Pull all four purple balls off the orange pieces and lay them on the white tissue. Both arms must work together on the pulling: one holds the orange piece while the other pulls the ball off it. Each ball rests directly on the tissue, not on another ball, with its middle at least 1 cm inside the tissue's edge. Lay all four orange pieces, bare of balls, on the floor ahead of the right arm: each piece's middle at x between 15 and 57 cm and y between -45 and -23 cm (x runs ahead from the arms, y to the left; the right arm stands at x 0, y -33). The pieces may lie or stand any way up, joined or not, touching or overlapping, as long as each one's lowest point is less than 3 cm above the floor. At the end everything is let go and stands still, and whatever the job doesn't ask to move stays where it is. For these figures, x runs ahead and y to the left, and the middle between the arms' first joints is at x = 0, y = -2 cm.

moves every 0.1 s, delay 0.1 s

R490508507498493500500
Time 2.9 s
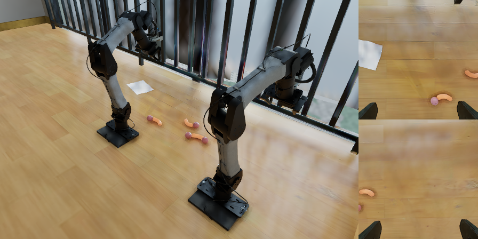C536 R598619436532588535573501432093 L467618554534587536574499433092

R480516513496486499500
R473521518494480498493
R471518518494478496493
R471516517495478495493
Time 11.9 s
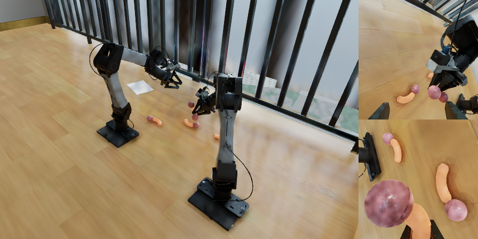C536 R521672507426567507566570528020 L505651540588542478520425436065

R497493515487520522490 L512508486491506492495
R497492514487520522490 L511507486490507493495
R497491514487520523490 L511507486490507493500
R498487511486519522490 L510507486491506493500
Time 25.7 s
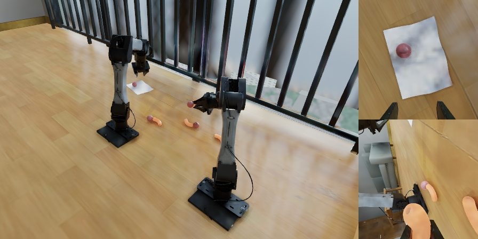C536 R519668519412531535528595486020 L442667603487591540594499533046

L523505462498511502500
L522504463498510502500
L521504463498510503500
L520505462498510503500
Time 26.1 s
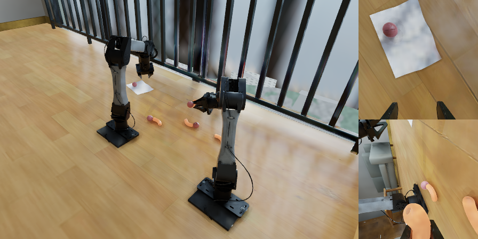C536 R519668519412531535528595486020 L451665591492590543598498521046

L519506462498509504500
L518506461498508504500
L517507461497508504500
L515507461497507504500
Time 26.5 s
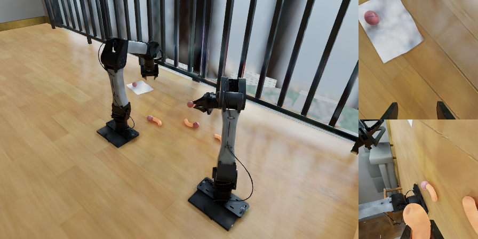C536 R519668519412531535528595486020 L461662580498589545600498508046

L515507462497507505505
L515507461498506505505
L515507463498506505500
L514507463498506505500
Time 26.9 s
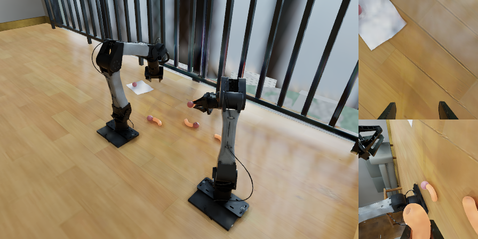C536 R519668519412531535528595486020 L469659567503589546600499496050

L514507464499506505500
L514508464499505505500
L513507465499505505500
L513507466499505505500
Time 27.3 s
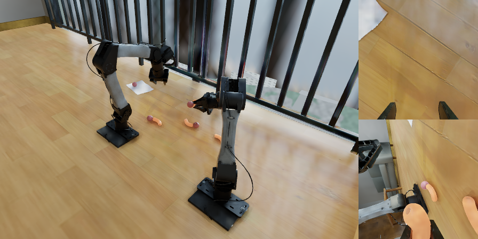C536 R519668519412531535528595486020 L478657555508588546599500484050

L513506467499505505500
L515505468500505505500
L517502469501505504500
L518499471502504503500
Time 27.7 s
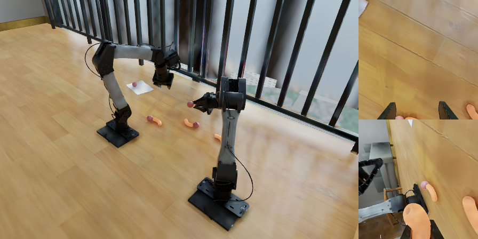C536 R519668519412531535528595486020 L484657542510589544596503473050

L520497473503504503500
L521497473503504503500
L522500473502504504500
L522501473502504504505
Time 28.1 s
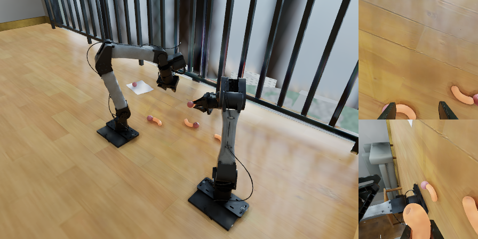C536 R519668519412531535528595486020 L492654530515588544593503463050

L523501473502505504505
L522501474503505504500
L522501473503505504500
L523501473503506504500
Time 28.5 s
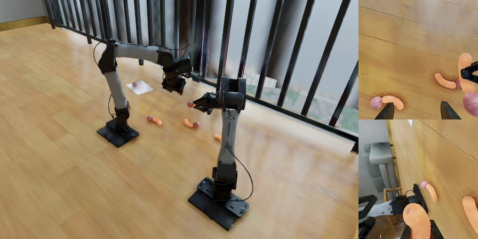C536 R519668519412531535528595486020 L500651519519588543588503454055

L522501475503505504500
L515504485503503504500
L512505489504502504500
L511506490504501504500
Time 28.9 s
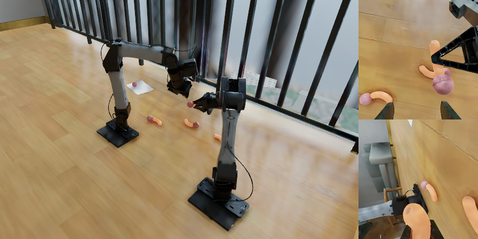C536 R519668519412531535528595486020 L507649511523588542585503447055

L511506489503502504500
L510507492503501505500
L508507495503501505500
L507508496503501504500
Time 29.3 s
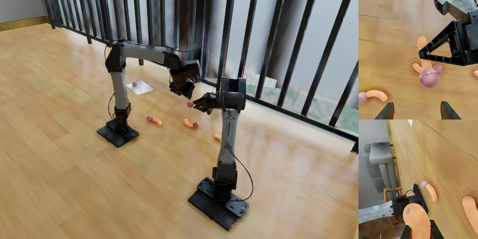C536 R519668519412531535528595486020 L510648506524588541583504444055

L505508497503501504500
L505508497504500505500
L506508497504500505500
L506509497504500505500
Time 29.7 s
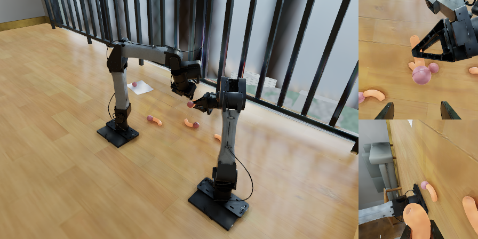C536 R519668519412531535528595486020 L512647503525588541581504442055

L504510500503500504500
L502510503503499504500
L501510504503499504500
L501510504503499504500
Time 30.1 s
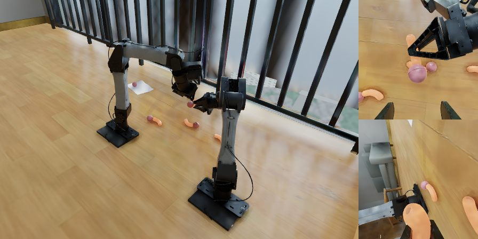C536 R519668519412531535528595486020 L512647502525588541581505442055

L501510504503499504500
L501510504503499504500
L501509504503499504500
L500506503502499502500
L499502502
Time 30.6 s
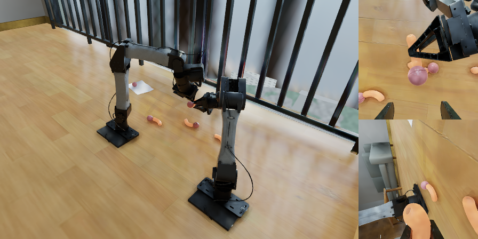C536 R519668519412531535528595486020 L513650503522587543581508442055

hold
hold
hold
L503511506
